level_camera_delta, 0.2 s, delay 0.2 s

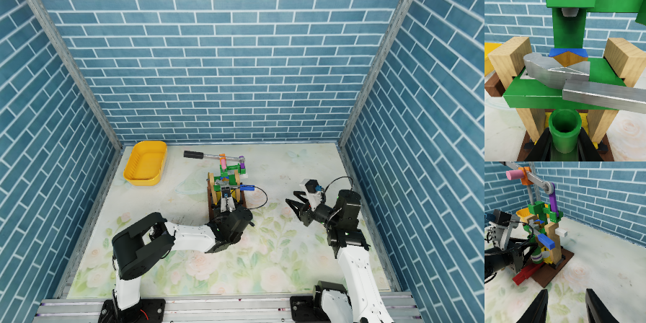R 168 687 414, -69 27 67, 70 1 72, 39. L -61 795 481, -15 24 96, 99 -2 16, 26. Camera 914, 0 77 64, 100 0 0

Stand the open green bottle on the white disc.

R500500500500500500501 L500498520500501499474
